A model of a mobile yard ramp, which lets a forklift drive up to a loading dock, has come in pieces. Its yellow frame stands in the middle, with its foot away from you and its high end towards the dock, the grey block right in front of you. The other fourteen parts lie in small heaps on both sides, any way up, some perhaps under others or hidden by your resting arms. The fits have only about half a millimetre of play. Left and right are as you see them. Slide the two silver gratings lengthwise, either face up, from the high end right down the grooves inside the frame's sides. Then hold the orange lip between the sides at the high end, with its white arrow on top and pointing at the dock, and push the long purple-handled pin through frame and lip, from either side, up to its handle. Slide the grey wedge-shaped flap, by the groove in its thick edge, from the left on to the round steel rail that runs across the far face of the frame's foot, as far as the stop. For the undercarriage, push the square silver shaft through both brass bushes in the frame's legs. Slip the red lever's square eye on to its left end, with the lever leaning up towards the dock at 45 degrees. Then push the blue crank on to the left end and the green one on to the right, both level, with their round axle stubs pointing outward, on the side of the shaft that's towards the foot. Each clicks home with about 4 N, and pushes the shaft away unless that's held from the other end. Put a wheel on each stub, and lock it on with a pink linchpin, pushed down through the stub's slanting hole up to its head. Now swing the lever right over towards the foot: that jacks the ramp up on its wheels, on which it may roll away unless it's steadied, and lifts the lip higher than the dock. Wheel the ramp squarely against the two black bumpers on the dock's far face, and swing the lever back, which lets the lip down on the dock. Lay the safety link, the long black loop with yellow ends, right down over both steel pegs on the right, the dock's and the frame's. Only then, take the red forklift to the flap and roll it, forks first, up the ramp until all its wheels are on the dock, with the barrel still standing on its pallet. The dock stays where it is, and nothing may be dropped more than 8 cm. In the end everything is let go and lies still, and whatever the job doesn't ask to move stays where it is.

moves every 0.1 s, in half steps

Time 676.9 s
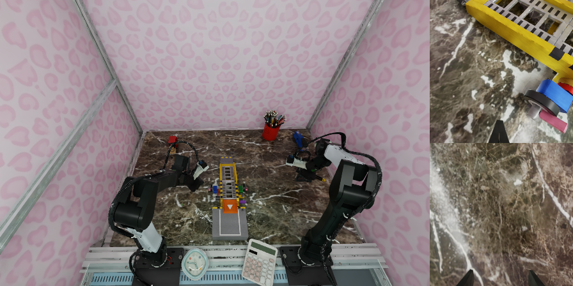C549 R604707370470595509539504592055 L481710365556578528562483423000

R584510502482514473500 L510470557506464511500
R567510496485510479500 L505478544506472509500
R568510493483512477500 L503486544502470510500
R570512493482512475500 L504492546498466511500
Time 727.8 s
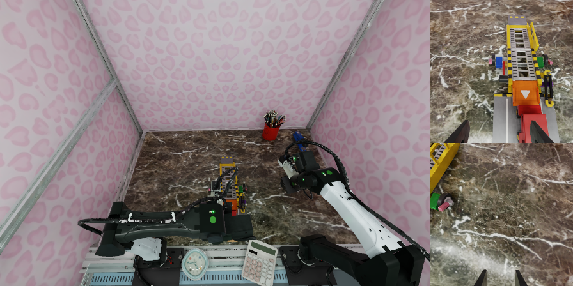C549 R574681346486591540594499534028 L498666317500572570600500500060

hold
hold
hold
hold
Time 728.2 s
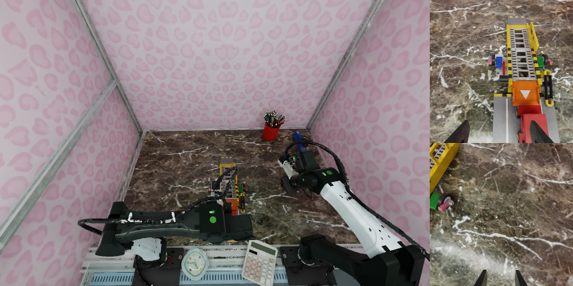C549 R574681346486591540594499534028 L498666317500572570600500500060

hold
hold
hold
hold
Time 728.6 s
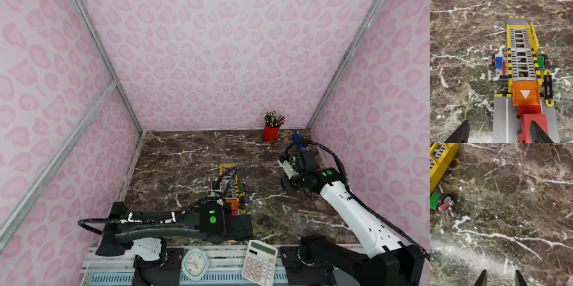C549 R574681346486591540594499534028 L498666317500572570600500500060

done
